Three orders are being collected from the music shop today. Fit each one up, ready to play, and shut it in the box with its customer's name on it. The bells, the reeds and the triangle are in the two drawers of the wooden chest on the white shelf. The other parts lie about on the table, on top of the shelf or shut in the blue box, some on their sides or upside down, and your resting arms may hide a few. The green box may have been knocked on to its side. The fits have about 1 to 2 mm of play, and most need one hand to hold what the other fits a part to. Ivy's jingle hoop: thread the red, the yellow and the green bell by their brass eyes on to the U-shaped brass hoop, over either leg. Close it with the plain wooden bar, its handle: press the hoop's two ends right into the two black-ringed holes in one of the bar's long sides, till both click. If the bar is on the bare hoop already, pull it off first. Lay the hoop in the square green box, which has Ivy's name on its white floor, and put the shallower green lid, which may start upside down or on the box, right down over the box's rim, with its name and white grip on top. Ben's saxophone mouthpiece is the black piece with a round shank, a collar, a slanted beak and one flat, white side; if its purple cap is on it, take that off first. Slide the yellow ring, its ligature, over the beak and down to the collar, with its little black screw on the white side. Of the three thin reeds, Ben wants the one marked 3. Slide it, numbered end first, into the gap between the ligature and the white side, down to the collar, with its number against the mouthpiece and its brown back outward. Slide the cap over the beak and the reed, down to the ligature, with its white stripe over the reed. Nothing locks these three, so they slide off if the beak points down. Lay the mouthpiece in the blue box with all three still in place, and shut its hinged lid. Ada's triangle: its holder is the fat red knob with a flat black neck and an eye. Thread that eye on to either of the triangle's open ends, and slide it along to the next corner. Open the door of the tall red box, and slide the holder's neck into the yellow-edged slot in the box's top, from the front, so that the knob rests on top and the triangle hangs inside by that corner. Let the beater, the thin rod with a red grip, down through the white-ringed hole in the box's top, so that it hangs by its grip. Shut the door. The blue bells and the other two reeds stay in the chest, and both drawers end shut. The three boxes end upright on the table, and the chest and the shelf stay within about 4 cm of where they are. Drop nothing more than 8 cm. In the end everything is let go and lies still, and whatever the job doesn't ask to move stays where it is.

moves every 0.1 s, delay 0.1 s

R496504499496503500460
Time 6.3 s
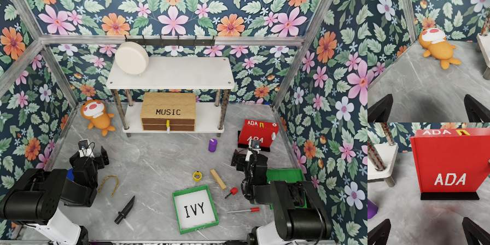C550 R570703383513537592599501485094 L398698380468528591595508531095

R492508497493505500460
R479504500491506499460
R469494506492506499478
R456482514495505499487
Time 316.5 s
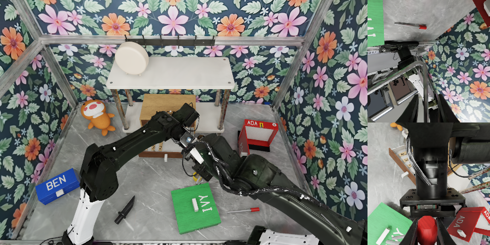C550 R511651350468562572565460564023 L523667351576545454564458565028

hold
hold
hold
hold
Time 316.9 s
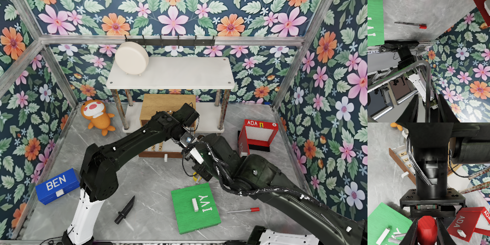C550 R511651350468562572565460564023 L523667351576545454564459565028

hold
hold
hold
hold
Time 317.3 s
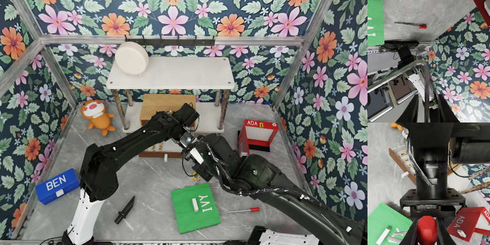C550 R511651350468562572565460564023 L523667351576545454564459565028

hold
hold
hold
hold
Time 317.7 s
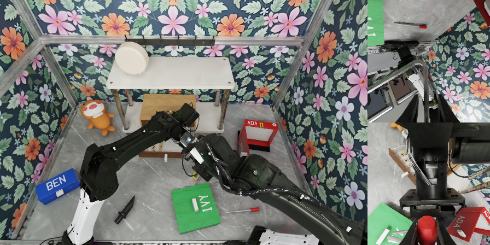C550 R511650350468562572565460564023 L523667351576545454564459565028

hold
hold
hold
hold
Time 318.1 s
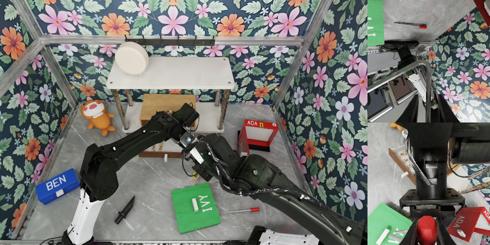C550 R511650350468562572565460564023 L523667351576545454564459565028

hold
hold
hold
hold
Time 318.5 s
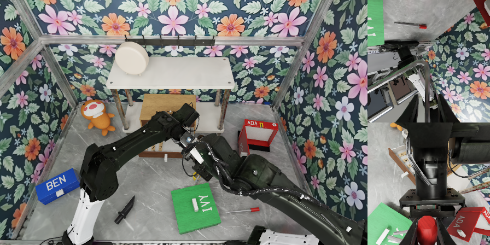C550 R511650350468562572565460564023 L523667351576545454564459565028

hold
hold
hold
hold
